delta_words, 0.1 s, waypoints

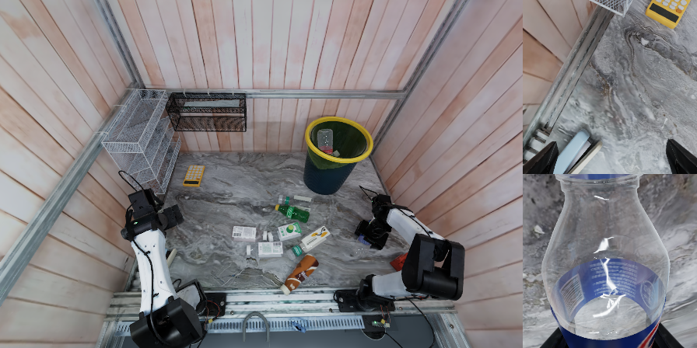R 439 861 324, -1 100 -3, 79 -1 -61, 56. L -349 714 344, -24 85 48, 88 -2 47, 90. Camera 895, 1 78 62, 100 -1 0

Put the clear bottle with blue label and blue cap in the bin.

R up 39 away 3 ccw 1 close 40 L right 1 tipaway 0 open 1
